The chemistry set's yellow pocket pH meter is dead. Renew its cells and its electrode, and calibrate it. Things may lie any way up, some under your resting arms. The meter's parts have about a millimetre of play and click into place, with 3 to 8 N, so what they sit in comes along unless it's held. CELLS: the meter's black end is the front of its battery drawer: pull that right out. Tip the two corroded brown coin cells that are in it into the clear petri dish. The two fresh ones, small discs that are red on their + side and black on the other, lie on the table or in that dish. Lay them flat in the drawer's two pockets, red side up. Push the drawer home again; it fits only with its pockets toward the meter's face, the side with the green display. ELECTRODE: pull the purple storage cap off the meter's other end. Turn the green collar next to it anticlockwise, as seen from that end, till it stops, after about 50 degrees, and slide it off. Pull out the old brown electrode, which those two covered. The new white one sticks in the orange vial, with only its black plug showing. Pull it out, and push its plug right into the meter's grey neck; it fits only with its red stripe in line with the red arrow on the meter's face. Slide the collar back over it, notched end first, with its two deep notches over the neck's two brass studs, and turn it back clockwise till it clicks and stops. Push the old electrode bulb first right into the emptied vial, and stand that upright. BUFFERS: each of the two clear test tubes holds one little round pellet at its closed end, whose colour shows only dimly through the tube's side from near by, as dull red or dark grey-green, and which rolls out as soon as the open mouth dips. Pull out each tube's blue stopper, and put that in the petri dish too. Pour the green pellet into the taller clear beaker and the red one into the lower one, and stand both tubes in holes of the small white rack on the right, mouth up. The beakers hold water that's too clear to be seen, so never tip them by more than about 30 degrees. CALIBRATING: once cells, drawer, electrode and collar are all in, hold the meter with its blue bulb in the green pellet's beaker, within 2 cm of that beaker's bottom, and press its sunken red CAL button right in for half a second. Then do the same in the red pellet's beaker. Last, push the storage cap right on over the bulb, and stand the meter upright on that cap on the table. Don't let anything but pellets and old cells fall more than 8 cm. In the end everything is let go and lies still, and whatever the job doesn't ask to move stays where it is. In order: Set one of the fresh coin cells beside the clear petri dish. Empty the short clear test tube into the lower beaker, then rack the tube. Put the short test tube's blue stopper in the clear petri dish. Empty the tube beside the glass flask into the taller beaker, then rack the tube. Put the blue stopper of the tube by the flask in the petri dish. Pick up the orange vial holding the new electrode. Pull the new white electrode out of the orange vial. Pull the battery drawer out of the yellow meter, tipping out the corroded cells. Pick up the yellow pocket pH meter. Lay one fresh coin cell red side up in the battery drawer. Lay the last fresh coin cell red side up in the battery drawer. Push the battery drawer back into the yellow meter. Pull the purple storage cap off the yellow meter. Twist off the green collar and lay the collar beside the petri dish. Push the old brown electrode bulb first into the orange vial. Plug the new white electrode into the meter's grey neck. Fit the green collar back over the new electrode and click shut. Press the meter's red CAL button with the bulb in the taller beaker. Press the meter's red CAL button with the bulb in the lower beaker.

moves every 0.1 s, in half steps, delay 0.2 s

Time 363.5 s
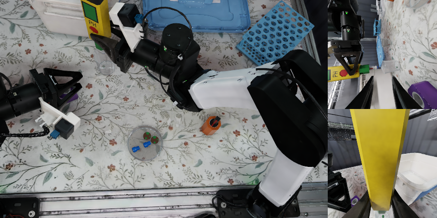C569 R479628341410502543543500590035 L470649318581526553482596480037

R500496504
R498496504
R498496504
hold
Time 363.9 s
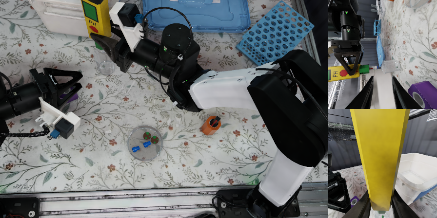C569 R479628341410502544544500590035 L470649319581526553482596480037

hold
hold
hold
R501522503
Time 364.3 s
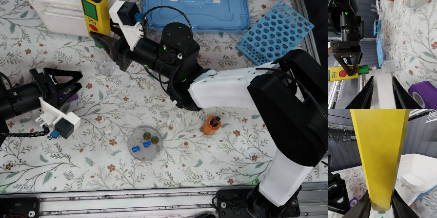C569 R479627342410501544544499590035 L470649319581526553482596480037

R504542506496502500490
R504556506
R504558504
R506548501
R509542500
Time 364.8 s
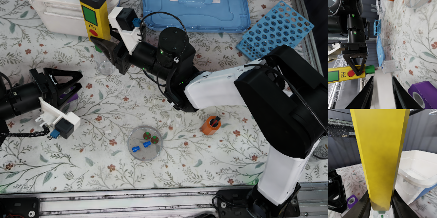C569 R478633343410503544544500590035 L470649319581526553482596480037

R510540498 L512500521
R511538496 L522500538
R511528496 L522498536
R511526496 L523494529
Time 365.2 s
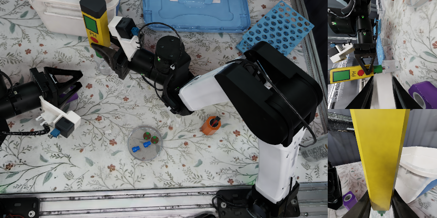C569 R478641343411502545545500589035 L470649320580527553482596479037

R512522495 L523490525
R512526495 L522490527505500498500
R512524495 L517488520507500499500
R512522495 L515490514507502499500
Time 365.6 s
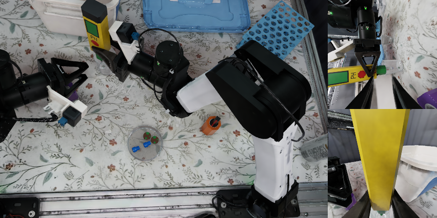C569 R478644343411501545545499589035 L473650326580528553481596477037

R512520495 L515490514507502499500
R512522495 L519490516507502499500
R512526495 L519488516507502499500
R511526496 L518488513507502499500
